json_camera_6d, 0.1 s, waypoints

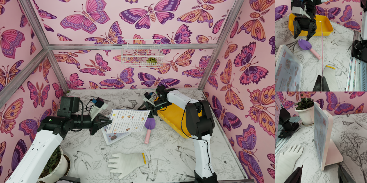R 16 125 836, -92 38 -3, -25 -55 80, 52. L -127 138 642, 83 12 54, 44 46 -77, 0. Camera 852, 2 -70 -71
{"right": {"position": [0.016, 0.125, 0.836], "rotation": [-0.291, -0.742, -0.604, -0.253, -0.549, 0.797], "gripper": 0.052}, "left": {"position": [-0.127, 0.138, 0.642], "rotation": [0.341, -0.879, -0.332, 0.439, 0.462, -0.771], "gripper": 0.000}}

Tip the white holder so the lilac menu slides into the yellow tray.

{"right": {"position": [-0.018, 0.163, 0.872], "rotation": [-0.290, -0.787, -0.544, -0.312, -0.460, 0.831], "gripper": 0.053}, "left": {"position": [-0.161, 0.141, 0.629], "rotation": [0.099, -0.986, -0.132, 0.546, 0.164, -0.821], "gripper": 0.000}}
